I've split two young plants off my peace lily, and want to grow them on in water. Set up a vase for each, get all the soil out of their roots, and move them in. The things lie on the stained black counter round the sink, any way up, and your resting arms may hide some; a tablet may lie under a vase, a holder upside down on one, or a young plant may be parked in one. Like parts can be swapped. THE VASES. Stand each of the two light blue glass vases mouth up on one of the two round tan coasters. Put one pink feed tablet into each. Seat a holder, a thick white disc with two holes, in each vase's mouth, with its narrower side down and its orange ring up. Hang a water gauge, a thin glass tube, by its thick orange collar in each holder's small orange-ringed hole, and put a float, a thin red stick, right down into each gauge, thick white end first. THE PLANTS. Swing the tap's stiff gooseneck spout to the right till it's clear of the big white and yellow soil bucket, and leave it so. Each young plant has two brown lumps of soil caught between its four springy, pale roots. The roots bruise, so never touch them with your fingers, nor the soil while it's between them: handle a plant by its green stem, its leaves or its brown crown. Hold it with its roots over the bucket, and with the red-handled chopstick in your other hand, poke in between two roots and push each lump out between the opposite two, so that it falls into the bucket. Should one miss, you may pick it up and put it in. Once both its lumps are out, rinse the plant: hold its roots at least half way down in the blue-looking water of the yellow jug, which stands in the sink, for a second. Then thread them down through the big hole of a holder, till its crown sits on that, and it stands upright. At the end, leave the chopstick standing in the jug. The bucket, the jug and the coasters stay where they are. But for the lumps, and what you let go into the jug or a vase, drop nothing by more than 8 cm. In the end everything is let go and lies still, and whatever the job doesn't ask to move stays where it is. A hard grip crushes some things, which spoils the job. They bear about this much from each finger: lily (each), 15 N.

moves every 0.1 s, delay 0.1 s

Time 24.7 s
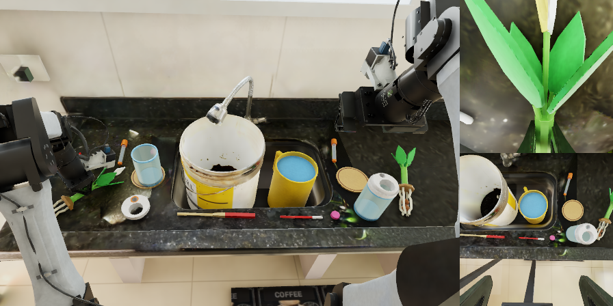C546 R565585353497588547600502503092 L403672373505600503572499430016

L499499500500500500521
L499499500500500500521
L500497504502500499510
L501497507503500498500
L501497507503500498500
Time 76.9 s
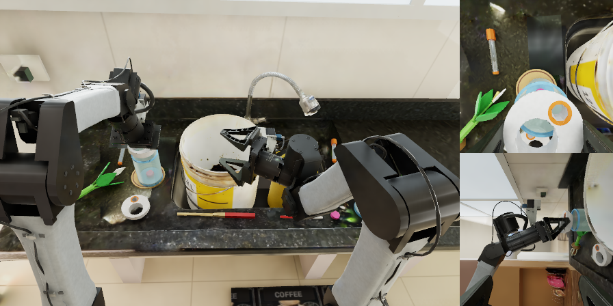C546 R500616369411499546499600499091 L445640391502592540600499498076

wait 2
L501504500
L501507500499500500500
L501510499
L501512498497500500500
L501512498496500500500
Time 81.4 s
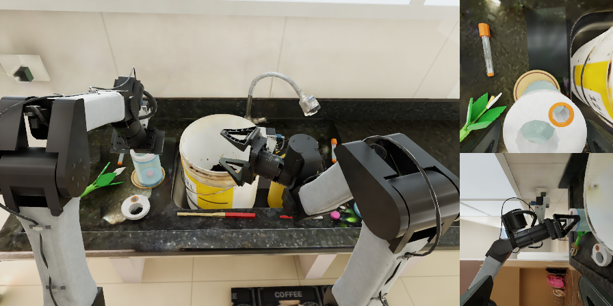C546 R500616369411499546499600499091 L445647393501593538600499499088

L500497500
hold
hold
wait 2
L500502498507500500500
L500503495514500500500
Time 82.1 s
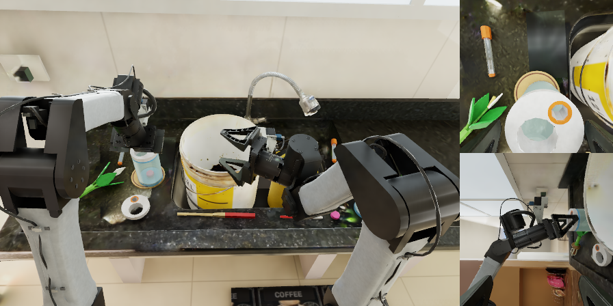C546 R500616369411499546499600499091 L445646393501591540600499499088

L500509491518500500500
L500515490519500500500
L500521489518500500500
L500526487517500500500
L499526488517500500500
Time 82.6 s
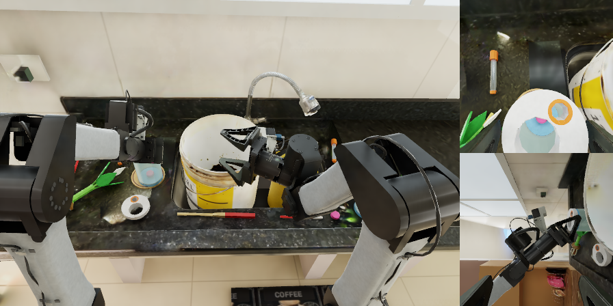C546 R500616369411499546499600499091 L445648393502572569600499498088

L499525489515500500500
L500523491508500500500
L500528495
L500529499496500500500
L500525503497500500500
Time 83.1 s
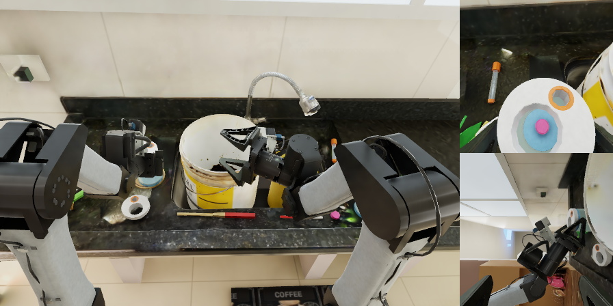C546 R500616369411499546499600499091 L445651392502555584600500498088

L500523504
L500522504
L500519507498500500500
L500515508
L500512507
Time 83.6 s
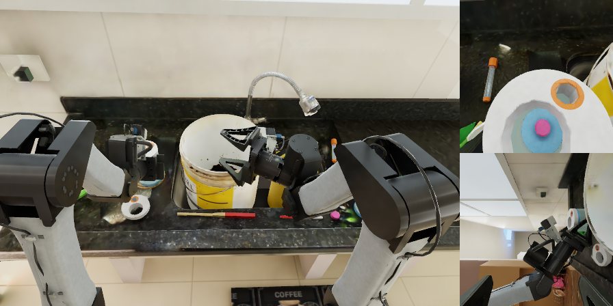C546 R500616369411499546499600499091 L445655393502555583600500498088

L500509506
L500508507
L500508507
L500507504499500500495
L500504502500500500495
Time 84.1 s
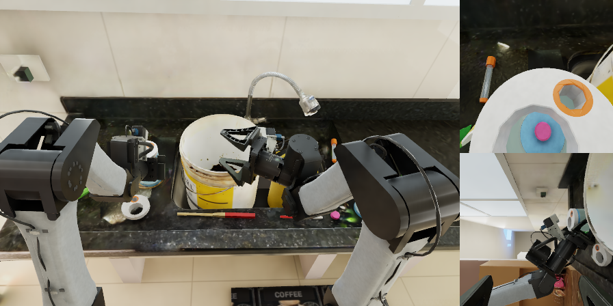C546 R500616369411499546499600499091 L445657394502556583600500498087

L500501501500500500490
L500501501500500500490
L500501500500500500490
L500501500500500500490
L500501499500500500495
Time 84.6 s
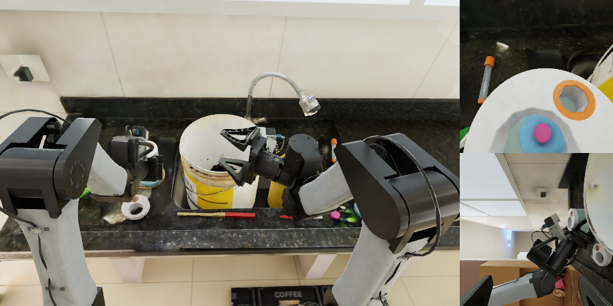C546 R500616369411499546499600499091 L445658395502555583600499498075

L500501500500500500495
L500501500500500500495
L500501499500500500505
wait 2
L497484502
L493467505500498500500
L493474506
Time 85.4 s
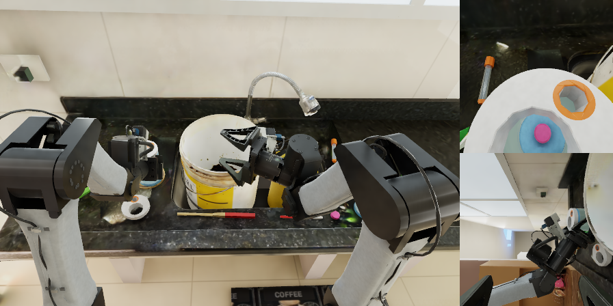C546 R500616369411499546499600499091 L445658395502557582600499498075

L492481507505498500500
L493486509507498500500
L493490509506498500500
L494496506504499500500
L495493505504499500500
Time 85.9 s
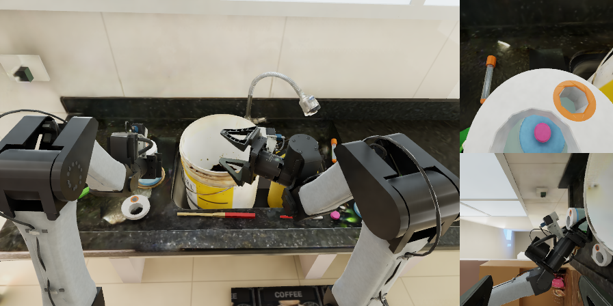C546 R500616369411499546499600499091 L444657395501558582600499499075

L495494505503499500500
L495497503
L496500503
L496501502
L496501501
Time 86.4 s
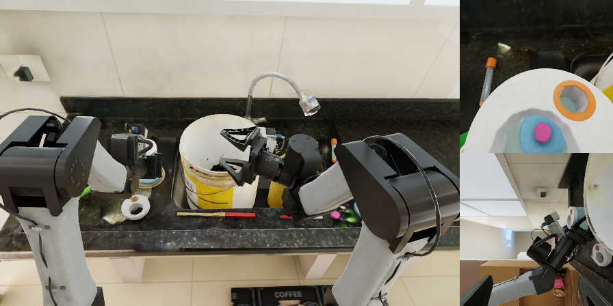C546 R500616369411499546499600499091 L444658397501556583600499499075

L496501500
L496501500
L496500499
L496500499
L496501499
L496501499
L497501499
L497501499
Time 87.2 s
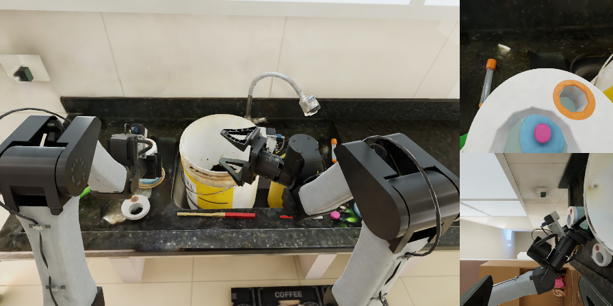C546 R500616369411499546499600499091 L444658397502555583600499499075

L497501499
L497501499
L498501499
hold
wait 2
L499501499500499501518
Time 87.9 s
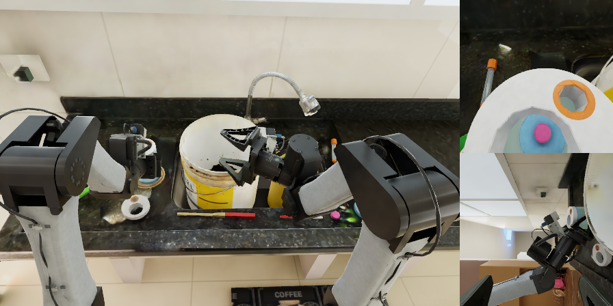C546 R500616369411499546499600499091 L443658397502555583600499499075

L499500500500499501518
L500500500500500500510
L504499500
L505499500
L505499500
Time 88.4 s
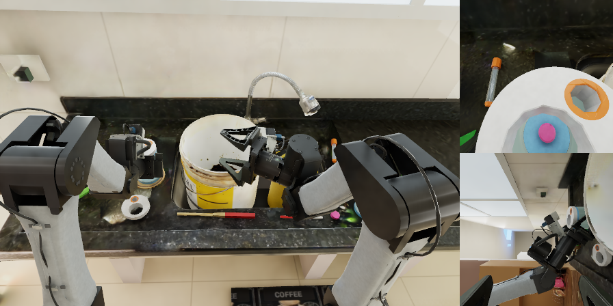C546 R500616369411499546499600499091 L442658397499555583600500501092

L504499500
L504499500
L503499500
L503499500
L503499500
L503499500
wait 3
R513502507499501493500 L500492489
R526504514498501487500 L500485477
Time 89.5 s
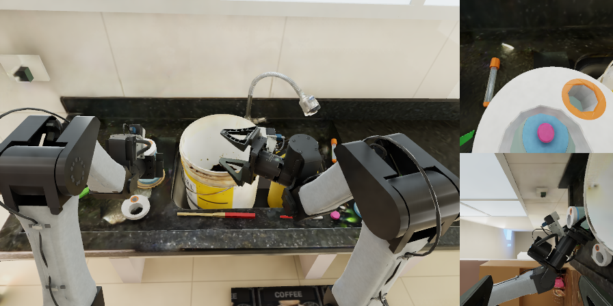C546 R501617369411502546500600496091 L442658396500556583600500500092

R530494517504500486500 L501479474
R529481519512498485494 L501471474
R529484518511496483494 L501472472
R528486516511496484494 L501477473
R529484518513495483492 L500484484
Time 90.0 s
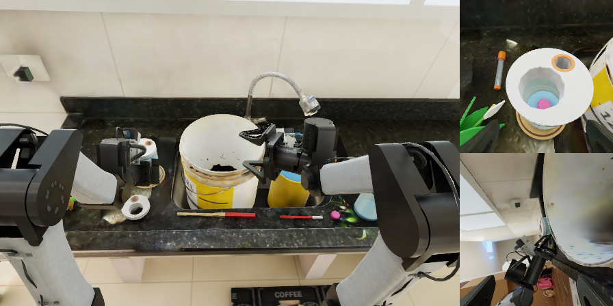C546 R515623376416526548519596481086 L442651385500556583600500500092

R531486519512495482493 L500492493
R529486520513495483500 L500498496
R530489523513495482495 L500498496
R532498524509496480495 L500498497
R532503524508497481500 L500498497
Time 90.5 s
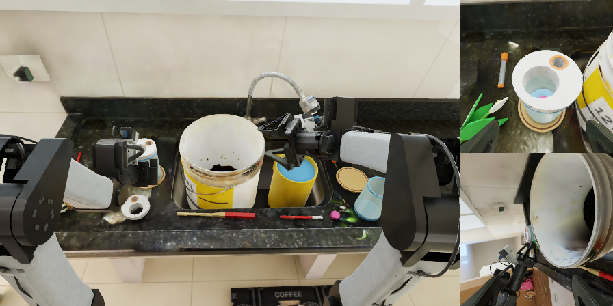C546 R528621382422543546538590481075 L442649383500555583600500500092

R535505525508498480495 L500497498
R537508525506498479495 L500498499
R535508525505498480500
R537509526504498479494
R538511525503498479494
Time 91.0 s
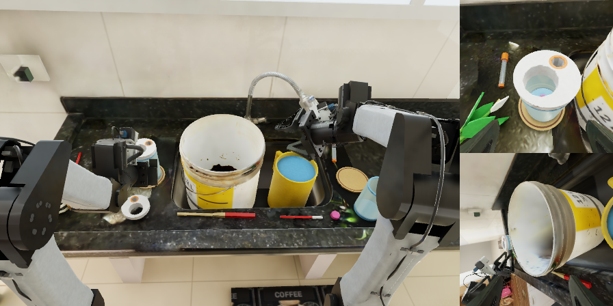C546 R541625389433559545558580481068 L442648382500555584600500500092

R537511524503499480500
R539513524502499480495
R540514524500499479495
R539514523500499480500
R540515522500499479495
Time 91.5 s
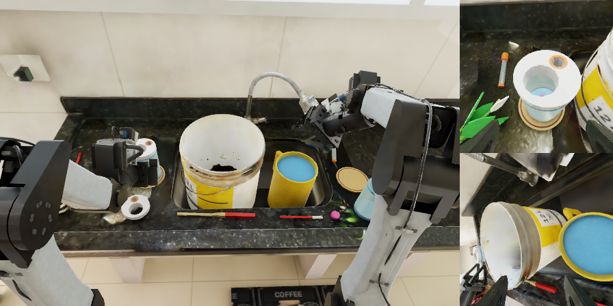C546 R555629397449574544574564480060 L442648382500555584600499500092

R541516522499500479495
R540516521499500480500
R541518521498500480494
R542519520497500480494
R540519520497500480500
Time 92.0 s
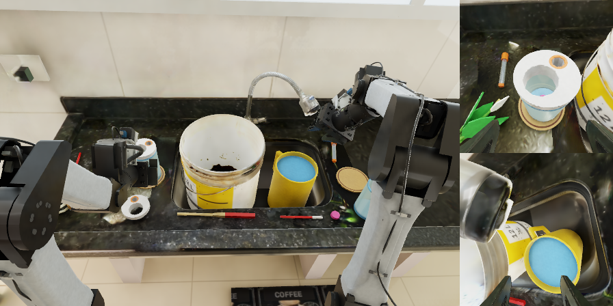C546 R569635405468584543587544478051 L442648382500555583600499500092

R541520519497500480495
R542520519497500480495
R542520518496501480500
R542523517496501481495
R541525517496501481495
